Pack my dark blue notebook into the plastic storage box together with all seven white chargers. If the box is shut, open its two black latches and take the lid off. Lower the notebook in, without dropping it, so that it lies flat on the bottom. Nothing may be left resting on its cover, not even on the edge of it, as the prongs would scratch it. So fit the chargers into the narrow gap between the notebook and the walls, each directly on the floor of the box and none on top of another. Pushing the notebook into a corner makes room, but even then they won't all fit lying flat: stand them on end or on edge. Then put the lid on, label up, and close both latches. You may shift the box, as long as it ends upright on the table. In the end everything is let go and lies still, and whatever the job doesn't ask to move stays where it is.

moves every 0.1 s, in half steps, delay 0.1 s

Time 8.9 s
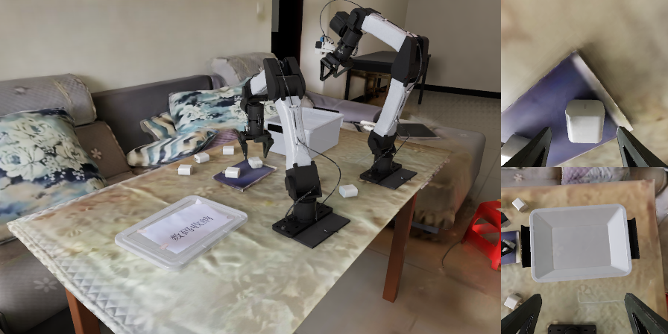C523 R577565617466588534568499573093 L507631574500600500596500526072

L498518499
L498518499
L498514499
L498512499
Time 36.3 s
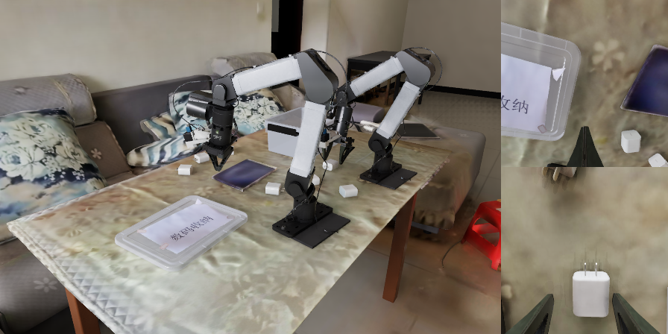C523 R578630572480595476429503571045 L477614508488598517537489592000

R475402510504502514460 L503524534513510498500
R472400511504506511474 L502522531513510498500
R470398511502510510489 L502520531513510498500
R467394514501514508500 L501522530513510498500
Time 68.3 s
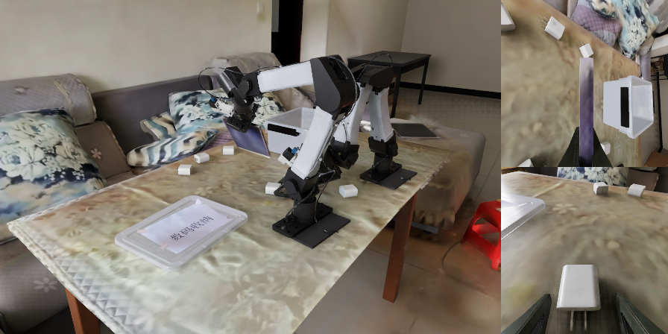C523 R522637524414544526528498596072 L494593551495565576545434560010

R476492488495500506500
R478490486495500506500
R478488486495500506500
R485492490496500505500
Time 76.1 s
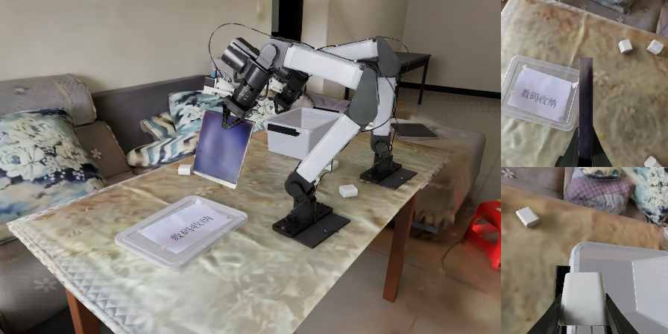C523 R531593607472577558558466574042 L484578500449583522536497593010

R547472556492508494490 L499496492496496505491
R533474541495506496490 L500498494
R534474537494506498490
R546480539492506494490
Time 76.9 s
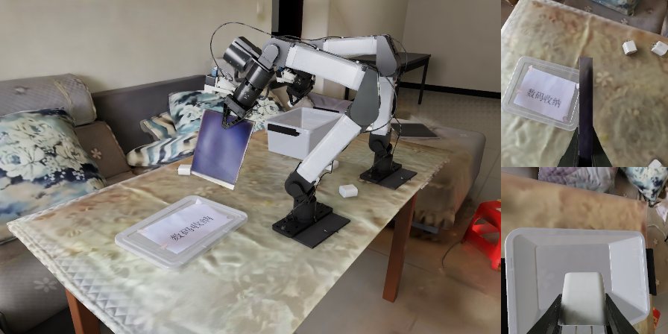C523 R549589623489584553564465569042 L484577499447582520534500594010

R560486538487510494490
R541488529491506498490
R541490522491506498490
R554494523488506495490
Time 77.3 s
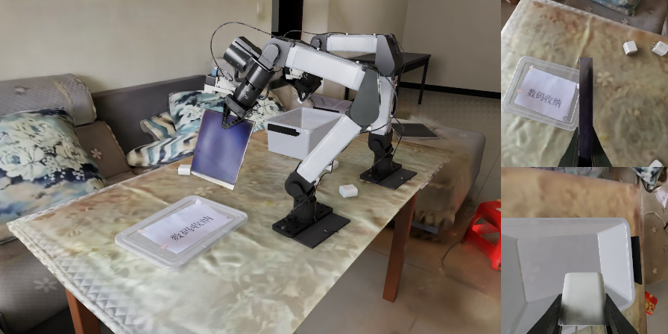C523 R559587629495587549567467566042 L484577499447582519534500594010

R568492529485510495490
R547490522490506497490
R545490515488506498490
R555494513486506498490
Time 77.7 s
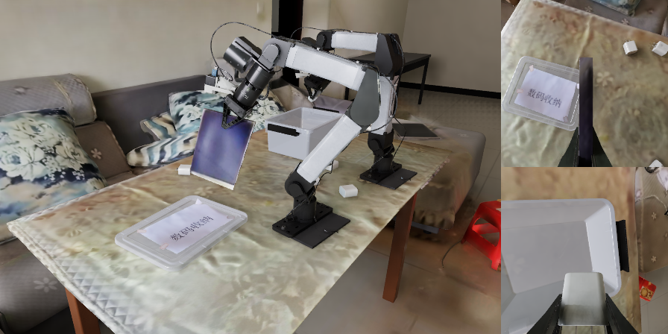C523 R570585633502590543571468563042 L484577499447582519534500594010

R571496516483510499490
R551496512487508500490
R546494505487506502490
R555496500485508503490
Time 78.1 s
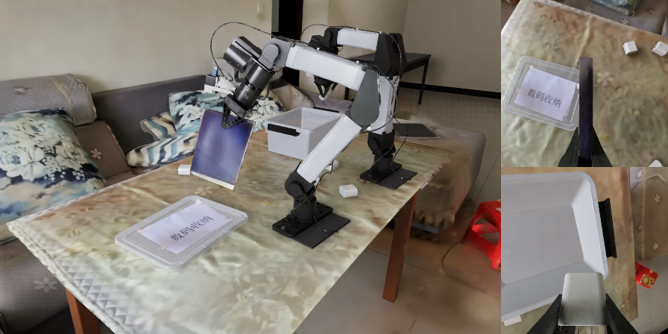C523 R582585635507593535575472560042 L484577499447582519534500594010

R571496500482512503490
R550494500489508504490
R546494495489506507490
R555496484486508507490
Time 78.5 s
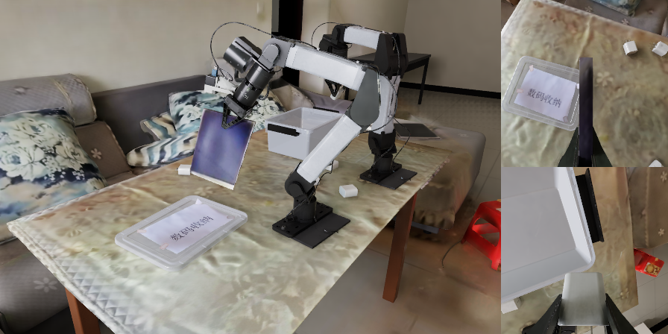C523 R593585635510596527579476556042 L484577499447582519534500594010

R572492480485512508490
R550488485491508508490
R546492476491506511490
R549498468490508512490
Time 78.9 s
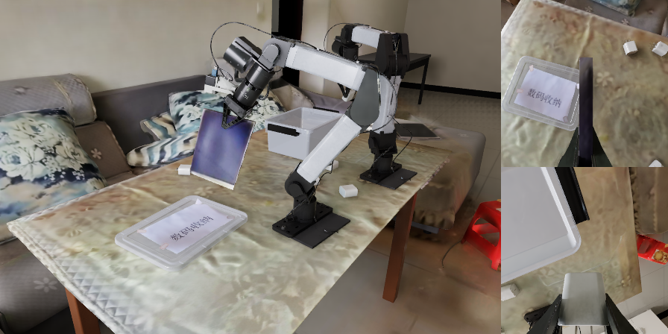C523 R605586633511598516584482551042 L484577499447582519534500594010

R563504460487514512490
R547508461487510510490
R536520457485508511490
R532528456487506512490
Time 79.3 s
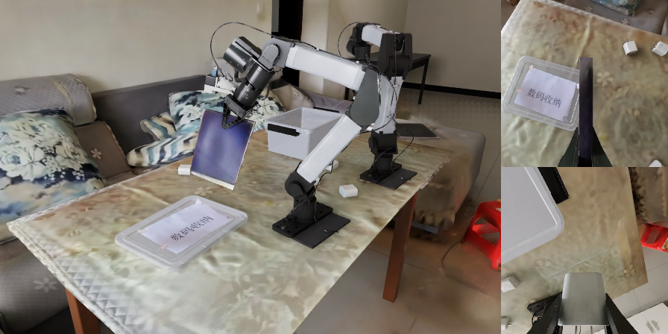C523 R615586629509599509589488543042 L484577499447582519534500594010

R532528456487508512490
R525522461491506511490
R513518469494504510490
R505520473495502509490
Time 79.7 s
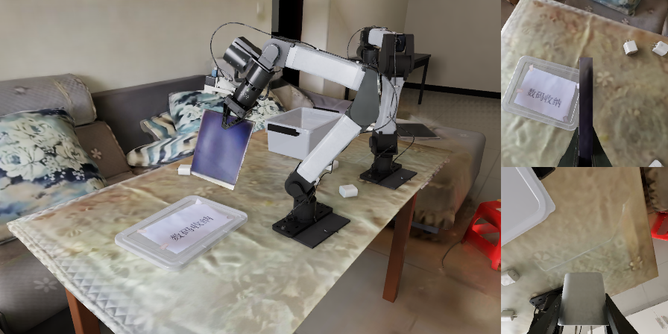C523 R622590625506600502592493538042 L484577499447583519534500594010

R501520477498500509490
R500520482498500509490
R500518482499500507490
R500518484499500507490
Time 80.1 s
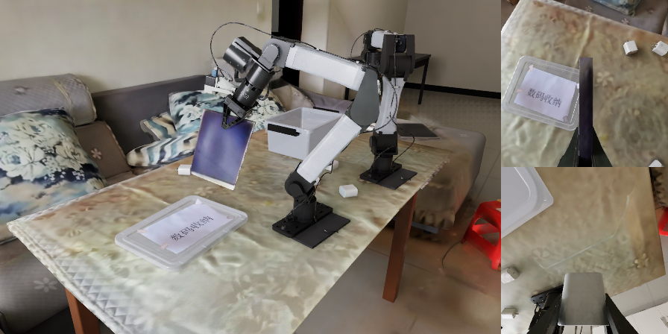C523 R623592623504600500593496537042 L484577499447583519534500594010

R499518483499502507490
R499516483499502507490
R496512486499500507490
R493508489500500506490
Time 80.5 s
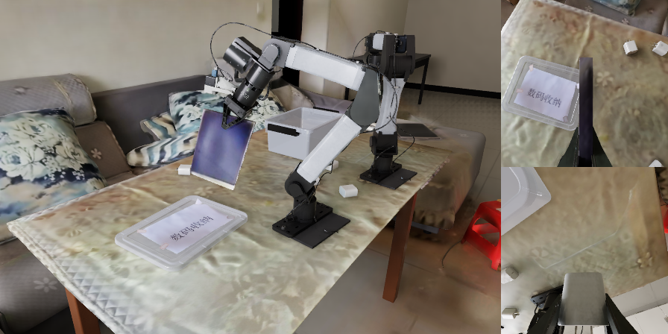C523 R624595621503600499593497536042 L484577499447583519534500594010

R492506491
R492506491
R492504491
R492504491
R494502492
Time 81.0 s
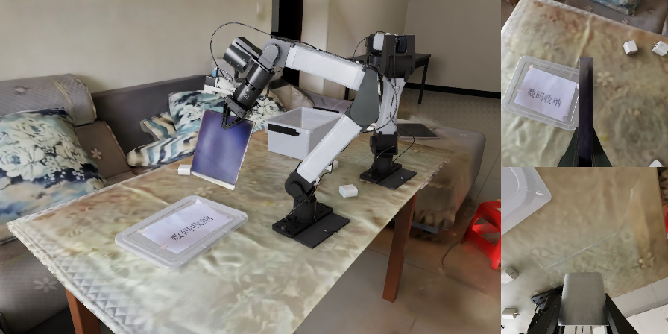C523 R624595621502600499593498536042 L484577499447583519534500594010

R494504492
R494504492
R495502496
R497500497
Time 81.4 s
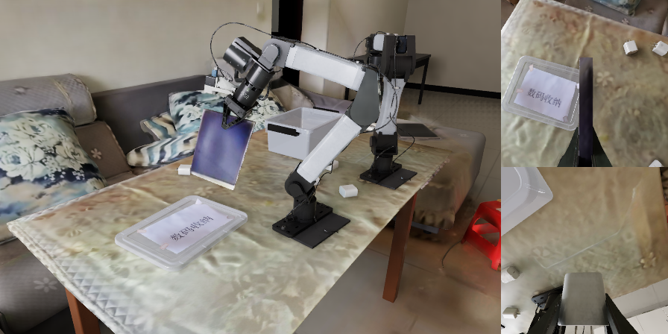C523 R624595621502600499593499536042 L484577499447583519534500594010

R497502497
R497502497
R497502497
R497502497
R497502497
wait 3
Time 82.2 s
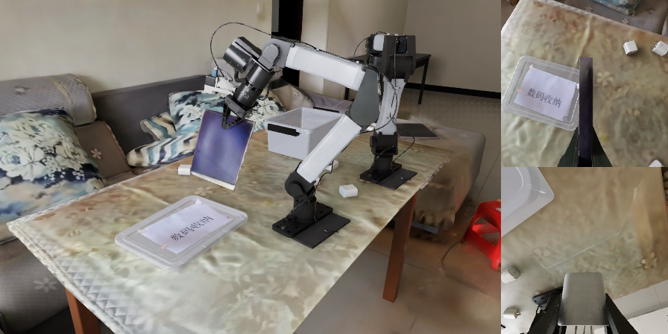C523 R624595620501600500593499536042 L484577499447583519534500594010

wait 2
R501510498
R503518497
R505520494
R504518495499502502490
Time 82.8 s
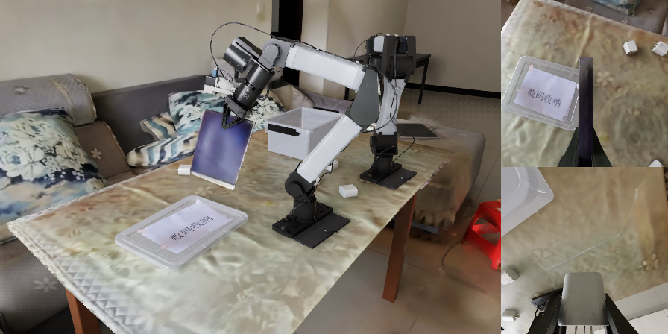C523 R624598620501600500593499536042 L484577499447583519534500594010

R503512497
R501512498
R501512498
R502506501
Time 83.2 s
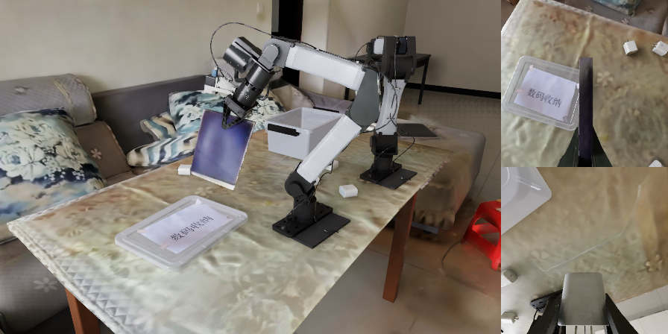C523 R624600620500600500594500535042 L484577499447583519534500594010

R502500504
R502498507
R502498507
R502498507
R500498506
R500498506
R500498506
R500498506
R500498506
R500498506
R500498506
R500498506
R500498506
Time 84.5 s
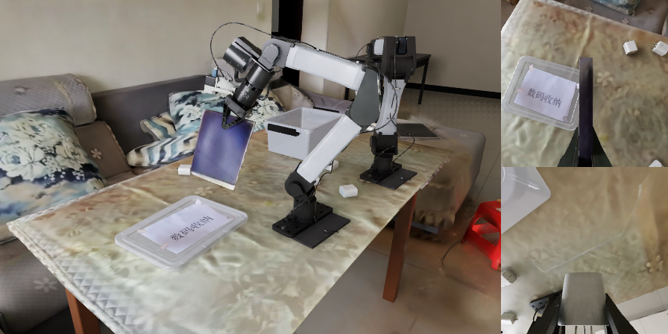C523 R624600620500600500594500535042 L484577499447583519534500594010

hold
hold
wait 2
L494490513501502498491
L488478524504504498491
